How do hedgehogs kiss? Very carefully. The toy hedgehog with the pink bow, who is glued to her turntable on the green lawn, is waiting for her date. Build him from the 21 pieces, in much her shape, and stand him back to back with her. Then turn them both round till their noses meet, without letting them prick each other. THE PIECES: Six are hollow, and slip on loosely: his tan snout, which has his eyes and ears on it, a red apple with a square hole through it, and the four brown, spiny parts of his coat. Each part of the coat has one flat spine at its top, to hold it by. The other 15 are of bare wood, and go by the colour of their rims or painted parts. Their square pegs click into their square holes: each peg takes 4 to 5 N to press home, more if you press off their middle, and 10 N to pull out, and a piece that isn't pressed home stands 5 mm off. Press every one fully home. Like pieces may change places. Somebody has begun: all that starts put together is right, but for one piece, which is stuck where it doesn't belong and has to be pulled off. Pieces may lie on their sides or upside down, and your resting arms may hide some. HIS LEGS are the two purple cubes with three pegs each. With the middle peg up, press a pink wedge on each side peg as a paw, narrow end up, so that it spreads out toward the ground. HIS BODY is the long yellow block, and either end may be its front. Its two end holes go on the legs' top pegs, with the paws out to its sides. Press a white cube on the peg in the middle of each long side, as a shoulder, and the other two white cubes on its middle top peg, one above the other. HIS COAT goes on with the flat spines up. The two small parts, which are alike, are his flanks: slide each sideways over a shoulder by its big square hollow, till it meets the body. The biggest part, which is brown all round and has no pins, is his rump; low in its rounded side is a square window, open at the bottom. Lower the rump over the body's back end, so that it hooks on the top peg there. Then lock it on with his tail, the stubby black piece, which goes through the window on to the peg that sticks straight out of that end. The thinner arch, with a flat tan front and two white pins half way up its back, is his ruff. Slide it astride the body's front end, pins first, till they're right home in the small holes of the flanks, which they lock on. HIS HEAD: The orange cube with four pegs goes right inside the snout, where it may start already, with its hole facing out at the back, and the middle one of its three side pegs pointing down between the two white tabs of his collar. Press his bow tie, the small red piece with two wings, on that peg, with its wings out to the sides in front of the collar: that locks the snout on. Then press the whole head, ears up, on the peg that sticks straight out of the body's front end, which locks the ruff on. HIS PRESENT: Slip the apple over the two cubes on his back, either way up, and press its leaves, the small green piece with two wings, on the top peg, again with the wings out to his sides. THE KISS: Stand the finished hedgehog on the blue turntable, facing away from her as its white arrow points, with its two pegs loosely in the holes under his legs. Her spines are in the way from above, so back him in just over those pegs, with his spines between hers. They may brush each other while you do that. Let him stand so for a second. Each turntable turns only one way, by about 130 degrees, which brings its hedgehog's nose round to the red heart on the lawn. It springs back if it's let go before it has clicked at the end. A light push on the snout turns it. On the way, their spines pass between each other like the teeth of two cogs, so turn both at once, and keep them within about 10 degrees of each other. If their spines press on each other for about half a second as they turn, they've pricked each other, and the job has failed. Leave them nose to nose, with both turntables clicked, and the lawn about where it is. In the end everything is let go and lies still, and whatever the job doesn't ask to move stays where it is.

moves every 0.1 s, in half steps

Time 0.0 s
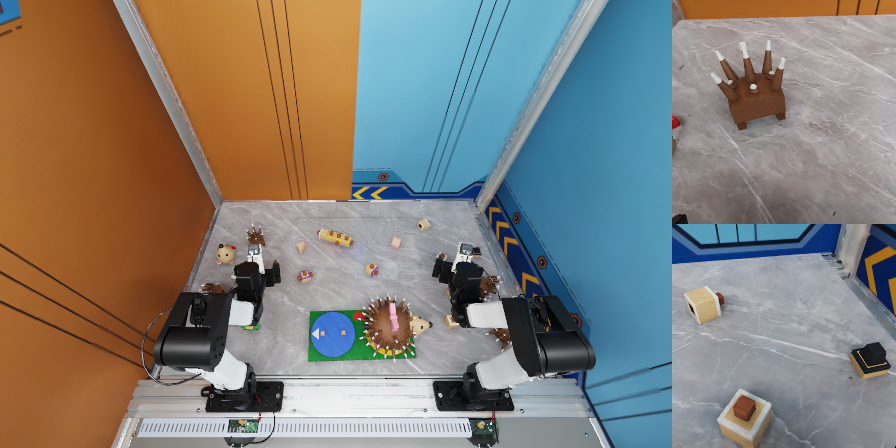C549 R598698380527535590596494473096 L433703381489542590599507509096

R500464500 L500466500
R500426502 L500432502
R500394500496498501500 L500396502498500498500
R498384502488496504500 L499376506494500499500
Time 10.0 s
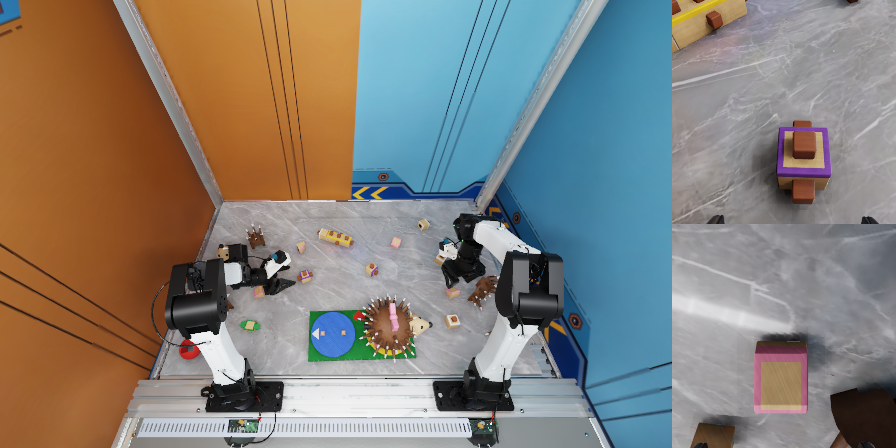C549 R597706361505599484595500530065 L459712372578552534539502408063

L508506485497504492500
L508506485497504492500
L508506485497502492500
L506506487497502494500
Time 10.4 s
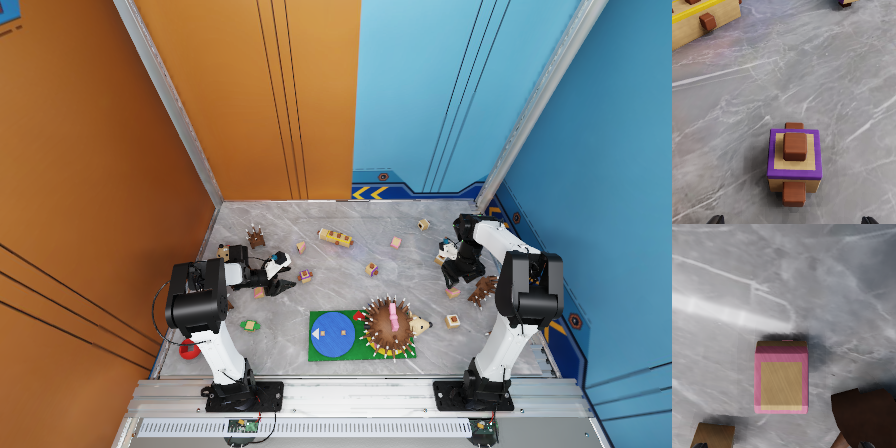C549 R597706361505599484595500530065 L460712371580551533538499408063

L503504492
hold
hold
hold
R502520498 L519512506
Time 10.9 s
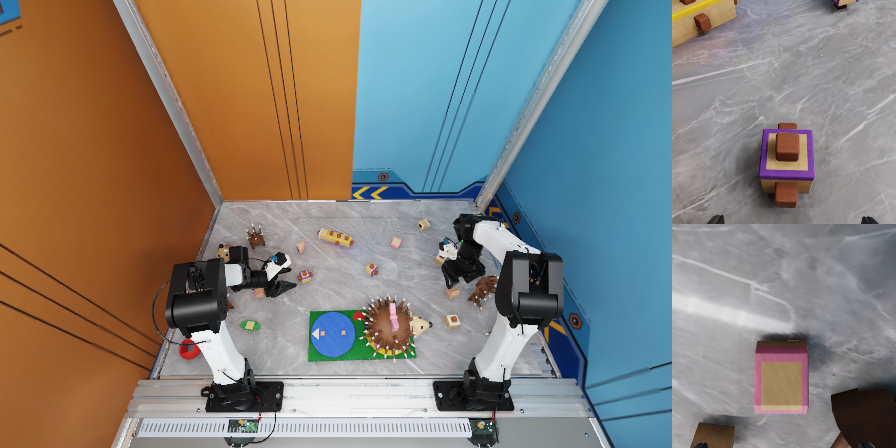C549 R597706361505598484595500530065 L461712370580550532538499407063

R501536496 L534520510500502502500
R503548495 L542526514
R502548502 L537524517
R503538510506500501500 L523520521501496504500
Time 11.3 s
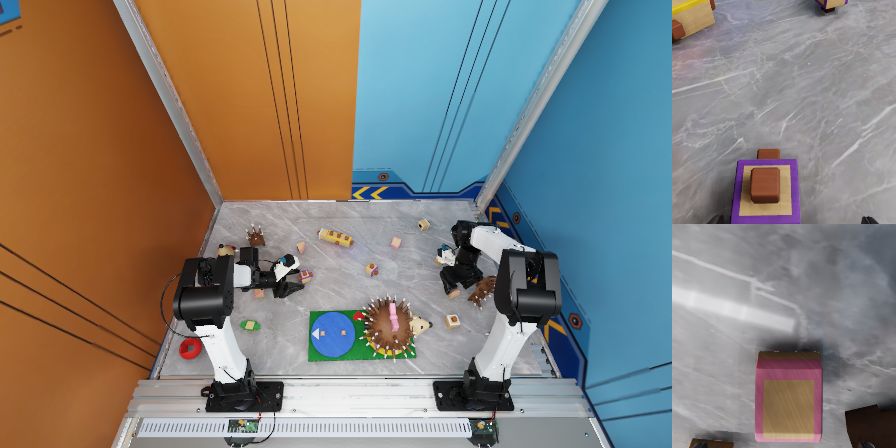C549 R597712358505598481595501530065 L467715371583549529534498406063

R504530512508500501500 L513518520501494504500
R505526509508500501500 L509516521501494506500
R505524507506500499500 L509516519501494506500
R505524507 L509514519501494506500
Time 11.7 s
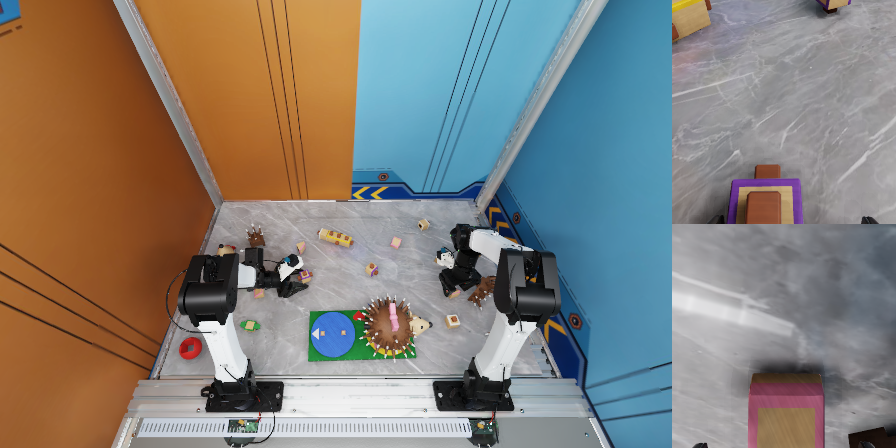C549 R597716358505598482595501530065 L471717372583548528533498406063

R503522508 L509514519501494506500
R503522506 L508516517501494506500
R503516504 L504512516501494508500
R503512506 L500510514501494508500
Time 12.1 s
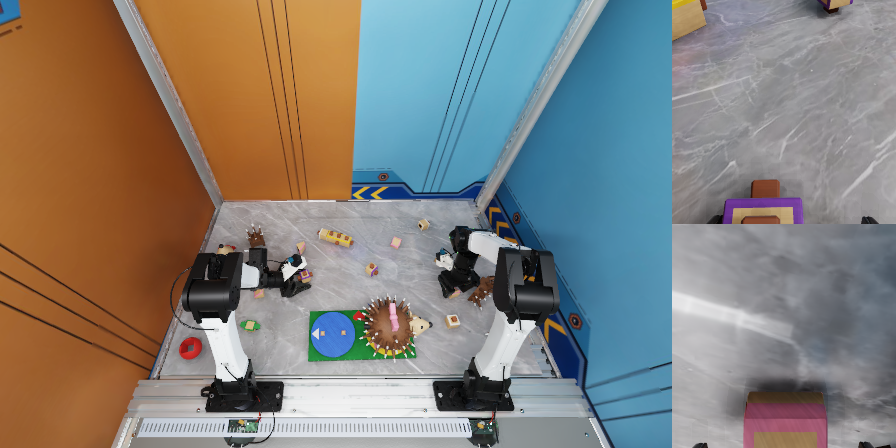C549 R597718358505598482595500530065 L473718373583548528533498406063

R503508506 L496508513501492506500
R503506506 L494506513501492506500
R503506504 L493508511499494506500
R502506502 L493508509499494506500
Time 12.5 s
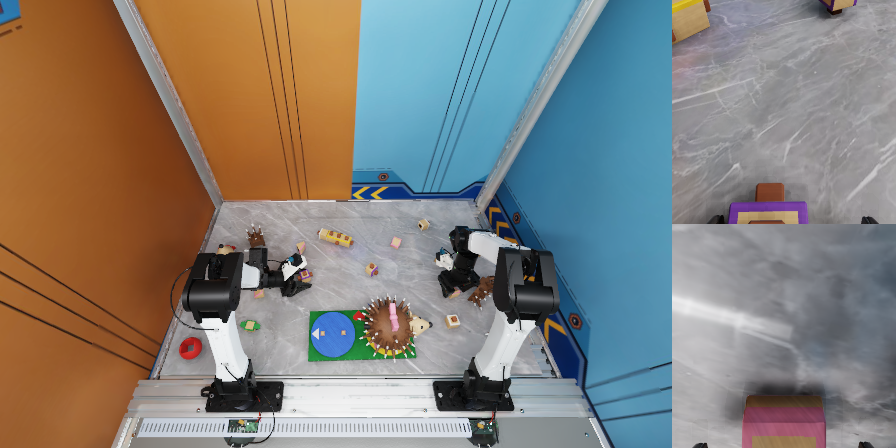C549 R597718359505598483595500530065 L473718373583548529534498406063

R502506502 L493508509499494506500
R502506502 L493508509499494506500
R503504504 L493508509499494506500
R503504504 L493508509499494506500
R503504504 L493508509499494506500
R502504502 L495506509501496506500
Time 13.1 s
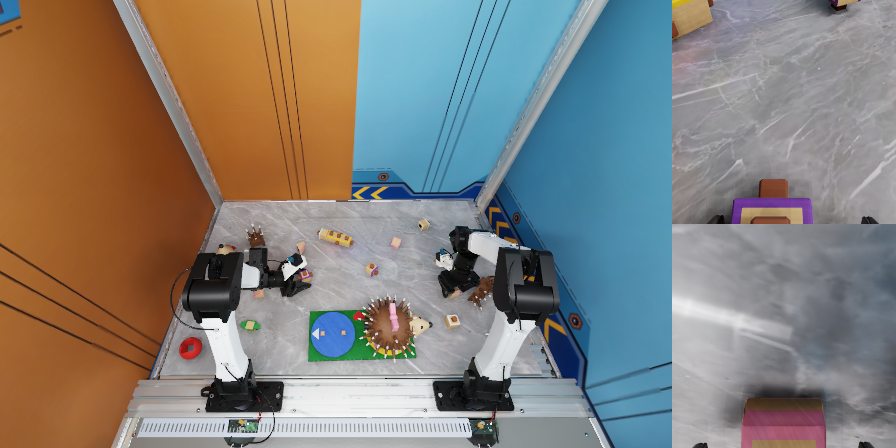C549 R597719359505598483595500530065 L472719374582549530535498406063

R502504502 L497504506
R502502502 L499502504
R502502502
R502502502
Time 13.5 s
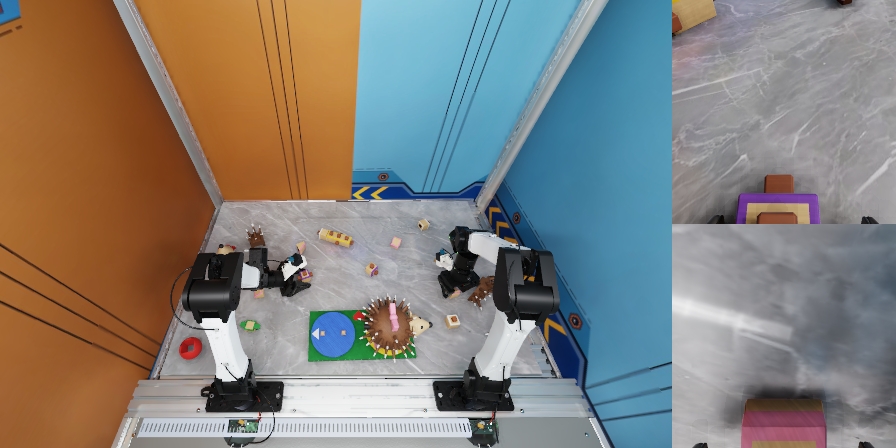C549 R597719359505598483595500530065 L472719374581550531536499407063

R502502502
R502502502
R502502502
hold
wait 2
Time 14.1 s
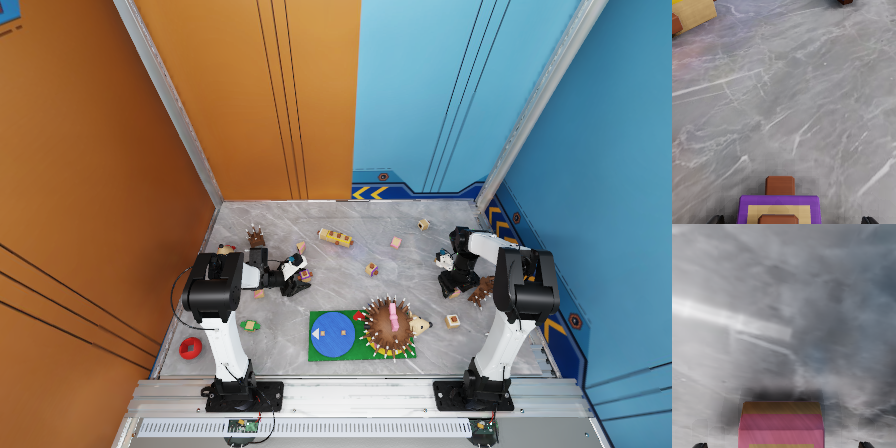C549 R598719359505598484595500530065 L472719374581550531536499407063

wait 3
L497498506
L493496511
L493496511
L493496507
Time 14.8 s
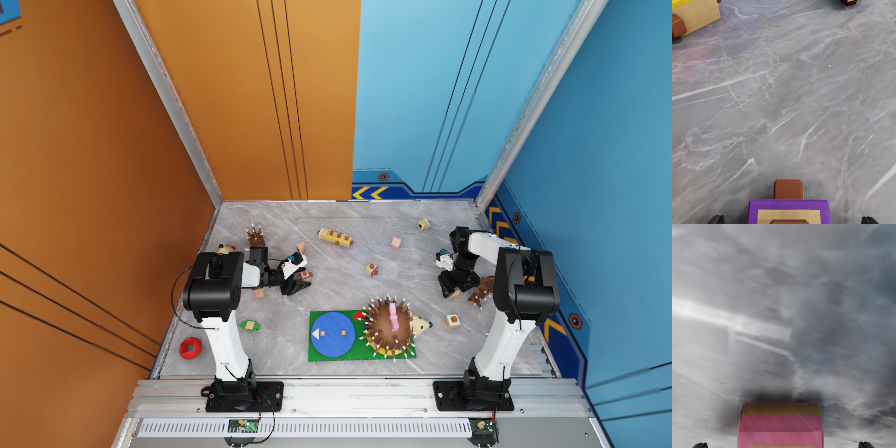C549 R598719359505599484595500530065 L472719375581550531536500407063

L496498501
hold
L496498501
L496498501
L496498501
L496498501
L496498501
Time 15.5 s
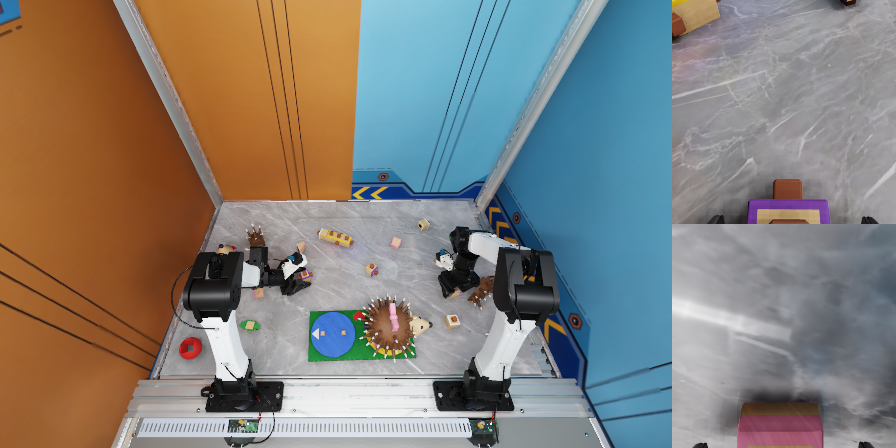C549 R598719359505599484595500530065 L472719375581550530536499407063

L496498503
L496498503
L496498503
hold
